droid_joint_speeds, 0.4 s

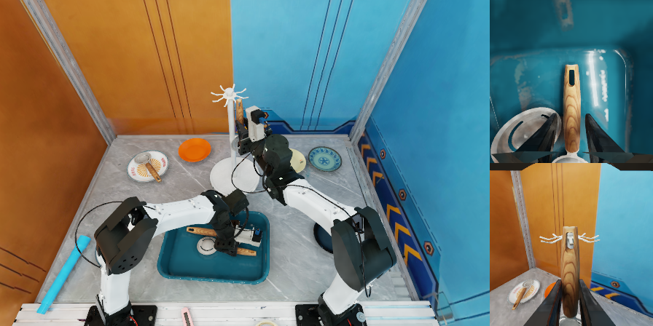R joints 28 95 68 36 0 0, 462 -48 357, 87 48 14, 49 -87 0, 23. L joints -50 115 77 -48 19 48, 203 -22 25, -19 -27 -95, -97 17 14, 41. Camera -124 -54 868, 64 0 -77, -1 -100 0

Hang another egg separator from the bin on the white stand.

[0.00, 0.00, 0.00, 0.00, 0.00, 0.00, 0.81, 0.00, 0.01, 0.01, 0.00, 0.01, 0.00, 0.63]
